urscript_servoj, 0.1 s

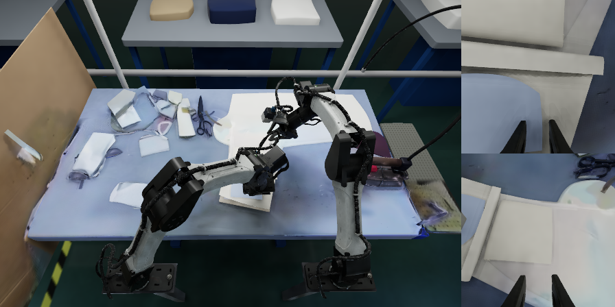R joints 8 140 130 -78 -42 -85, 464 -125 109, -5 67 -74, 100 7 -1, 26. L joints -55 122 92 -44 -2 -55, 275 -78 37, 18 -19 -96, -1 -98 20, 23. Camera -105 40 825, 56 -2 -83, -1 -100 1
servoj([0.1320, 2.4425, 2.2758, -1.3602, -0.7280, -1.4915]) # right
rq_move(183) # right
servoj([-0.9604, 2.1374, 1.6088, -0.7760, -0.0401, -0.9619]) # left
rq_move(192) # left

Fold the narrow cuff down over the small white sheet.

servoj([-0.9575, 2.0883, 1.6666, -0.8830, -0.0392, -0.9590]) # left
rq_move(190) # left
